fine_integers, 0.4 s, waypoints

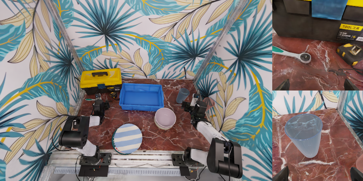R 369 -375 138, 87 -17 -46, -19 -98 0, 94. L 401 329 79, 86 21 -46, 26 -96 5, 77. Camera -105 49 886, 62 -1 -79, 1 -100 1
36858,-37464,13753,25931,-2550,15765,9380,40109,32930,7917,-25768,-3862,-15790,7740

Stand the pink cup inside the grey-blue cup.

34829,-43786,16683,26666,-4304,13372,9380,42016,35969,7295,-24270,-9270,-13490,6443
